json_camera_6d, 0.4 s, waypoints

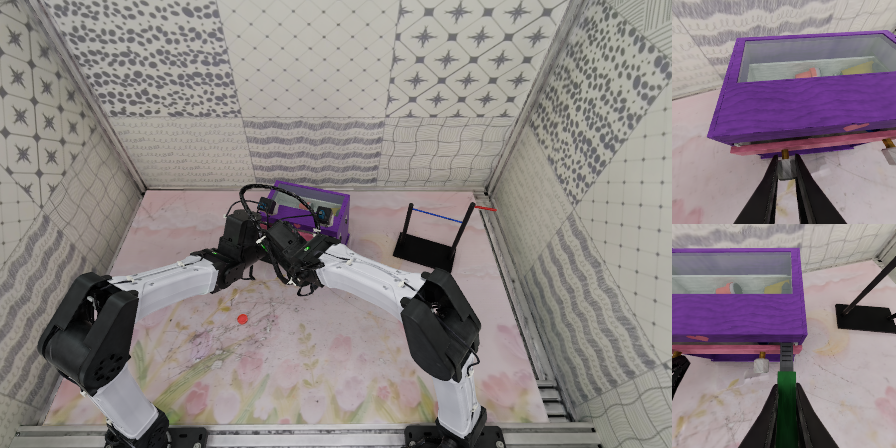R -29 69 866, 19 -11 97, 96 20 -17, 17. L -157 32 924, 29 -23 93, 94 28 -22, 18. Camera 884, 1 -63 -78
{"right": {"position": [-0.029, 0.069, 0.866], "rotation": [0.180, -0.973, -0.147, 0.965, 0.204, -0.167], "gripper": 0.017}, "left": {"position": [-0.157, 0.032, 0.924], "rotation": [0.207, -0.932, -0.299, 0.936, 0.278, -0.217], "gripper": 0.018}}

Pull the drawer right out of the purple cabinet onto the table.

{"right": {"position": [-0.032, 0.082, 0.856], "rotation": [0.179, -0.972, -0.149, 0.965, 0.204, -0.168], "gripper": 0.000}, "left": {"position": [-0.162, 0.047, 0.913], "rotation": [0.207, -0.931, -0.300, 0.936, 0.278, -0.217], "gripper": 0.000}}
